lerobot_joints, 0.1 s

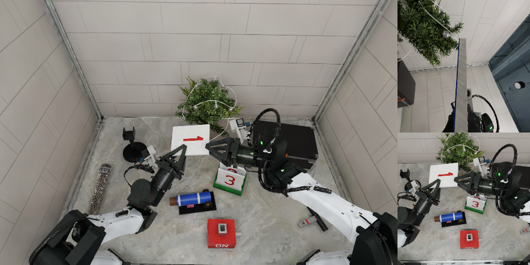R joints 32 79 59 13 -40 67, 304 12 332, 31 94 -12, -26 20 94, 39. L joints -32 77 22 75 0 -92, 321 98 307, 79 -51 33, -25 21 94, 10. Camera -129 54 922, 65 -1 -76, 0 -100 1
{"right_j1.pos": 32.0, "right_j2.pos": 79.4, "right_j3.pos": 58.6, "right_j4.pos": 13.0, "right_j5.pos": -40.3, "right_j6.pos": 67.1, "right_grip.pos": 40, "left_j1.pos": -31.9, "left_j2.pos": 77.5, "left_j3.pos": 21.9, "left_j4.pos": 74.8, "left_j5.pos": -0.3, "left_j6.pos": -92.4, "left_grip.pos": 10}

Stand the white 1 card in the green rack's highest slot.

{"right_j1.pos": 33.6, "right_j2.pos": 82.4, "right_j3.pos": 59.8, "right_j4.pos": 14.4, "right_j5.pos": -37.1, "right_j6.pos": 67.2, "right_grip.pos": 41, "left_j1.pos": -31.9, "left_j2.pos": 77.5, "left_j3.pos": 21.9, "left_j4.pos": 74.8, "left_j5.pos": -0.3, "left_j6.pos": -92.4, "left_grip.pos": 0}
